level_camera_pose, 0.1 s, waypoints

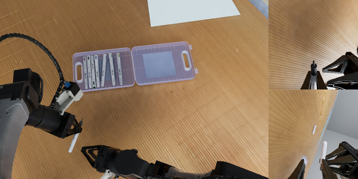R -130 718 116, -86 35 37, -40 -91 -7, 31. L -165 696 174, 51 86 -2, 79 -47 -38, 11. Camera 798, 0 92 39, 100 0 0
R467680279414535537460409493031 L459674294551586498579453462011

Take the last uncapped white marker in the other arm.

R466676281413531538463407492032 L459673294552586499579452462000
